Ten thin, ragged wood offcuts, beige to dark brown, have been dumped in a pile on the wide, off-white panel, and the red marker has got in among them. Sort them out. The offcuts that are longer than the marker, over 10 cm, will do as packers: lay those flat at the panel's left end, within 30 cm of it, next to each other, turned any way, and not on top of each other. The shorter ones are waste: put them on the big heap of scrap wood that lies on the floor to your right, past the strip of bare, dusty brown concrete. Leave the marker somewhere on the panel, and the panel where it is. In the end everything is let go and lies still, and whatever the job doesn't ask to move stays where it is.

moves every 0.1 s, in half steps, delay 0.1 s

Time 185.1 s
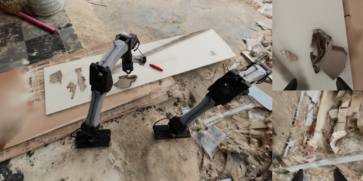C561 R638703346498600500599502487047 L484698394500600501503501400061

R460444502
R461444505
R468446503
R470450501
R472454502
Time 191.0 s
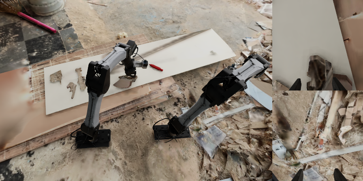C561 R628692347500600500599500487047 L493710393524597502501501400049

L504540498
L506532501
L506520503
L506518501
L508520499
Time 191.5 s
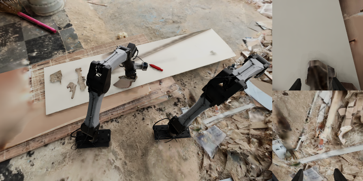C561 R628692347500600500599500487047 L493715394523597501501501400049

L508524497
L508528495
L507522495
L505516494
L504510496
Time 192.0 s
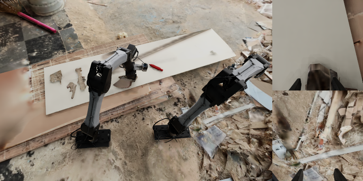C561 R628692347500600500599500487047 L493718394523597501501501400049

L504508496
L505508494
L505508494
L502508496
L502506496
